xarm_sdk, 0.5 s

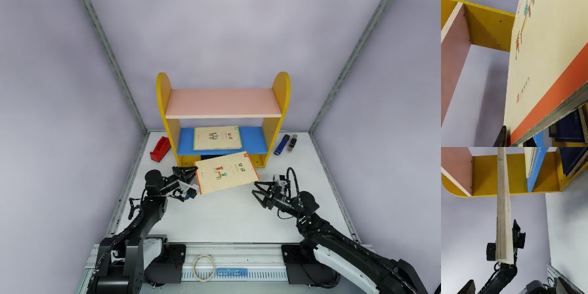R 206 -88 225, 53 85 -2, -3 -1 -100, 69. L 290 170 232, 60 -80 -6, -19 -7 -98, 13. Camera -126 65 894, 64 -1 -77, 0 -100 1
right.set_servo_cartesian([205.9, -87.7, 224.8, -91.4, 1.1, -32.1])
right.set_gripper_position(643)
left.set_servo_cartesian([290.5, 169.9, 232.2, -93.4, -11.3, -142.3])
left.set_gripper_position(117)

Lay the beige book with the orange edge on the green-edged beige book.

right.set_servo_cartesian([205.9, -87.8, 224.9, -91.3, 1.1, -32.1])
right.set_gripper_position(653)
left.set_servo_cartesian([293.4, 173.2, 228.8, -93.8, -11.7, -140.4])
left.set_gripper_position(0)
